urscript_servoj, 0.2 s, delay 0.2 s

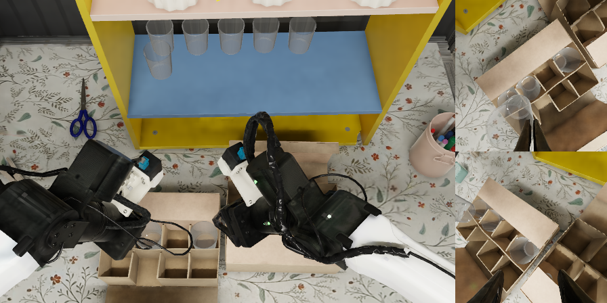R joints 42 82 59 -29 -12 16, 252 -18 150, 29 56 -78, 57 -75 -33, 57. L joints -34 75 67 -64 2 3, 226 145 179, 26 -22 -94, -62 -79 1, 2. Camera 2 -8 869, 46 0 -89, -1 -100 0
servoj([0.7280, 1.4288, 1.0310, -0.5035, -0.2046, 0.2768]) # right
rq_move(97) # right
servoj([-0.6010, 1.3028, 1.1680, -1.1112, 0.0288, 0.0569]) # left
rq_move(250) # left

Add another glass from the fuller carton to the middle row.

servoj([0.8442, 1.5892, 1.0164, -0.4029, -0.2424, 0.3015]) # right
servoj([-0.1180, 1.3990, 1.2554, -1.0684, 0.1397, 0.3891]) # left
rq_move(254) # left
